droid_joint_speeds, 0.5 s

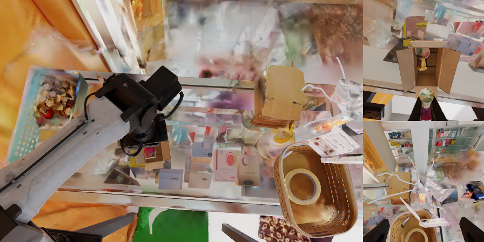R joints -19 50 65 -49 -15 -11, 270 -356 315, 85 -1 -53, 0 -100 1, 95. L joints -34 111 94 -77 3 -49, 287 105 115, -8 -1 -100, 26 -97 -1, 13. Camera 164 7 739, 28 3 -96, 11 -99 0

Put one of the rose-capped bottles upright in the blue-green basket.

[0.00, 0.00, 0.00, 0.00, 0.00, 0.00, 0.00, 0.23, -0.66, -0.45, 0.32, -0.26, 0.49, 0.88]
